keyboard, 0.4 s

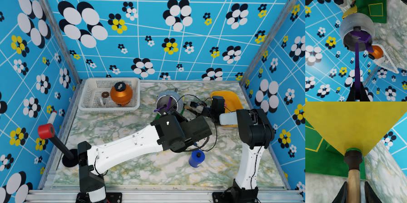R 243 833 621, -71 42 57, 36 -47 80, 28. L 72 555 371, -6 52 85, -60 67 -44, 8. Camera 876, 2 78 62, 100 -2 0

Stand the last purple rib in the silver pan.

R> x1 L> d2 f7 w6 x8
